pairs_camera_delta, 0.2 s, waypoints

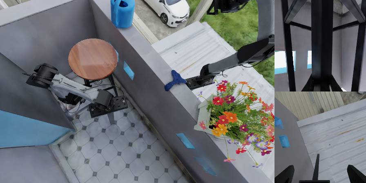R 420 -428 730, -26 -12 96, 95 -23 23, 92. L -355 -44 1013, 30 -58 75, -91 -41 4, 21. Camera 777, 14 -34 -93

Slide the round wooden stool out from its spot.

R: position x=+0 y=+0 z=+0 | L: position x=+43 y=+7 z=-10 rotation rx=-0.6 ry=+7.1 rz=-5.8 grip=-21
